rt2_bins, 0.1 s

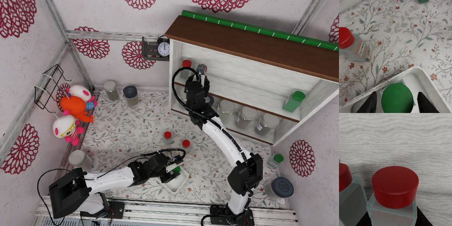R 517 -121 397, 97 -22 -7, -22 -97 -1, 47. L 185 -32 95, 30 -68 -67, -92 -40 0, 57. Camera -91 -3 982, 57 2 -82, 5 -100 1

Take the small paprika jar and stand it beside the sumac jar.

0 128 128 128 128 128 128 179 128 128 128 128 128 128 96
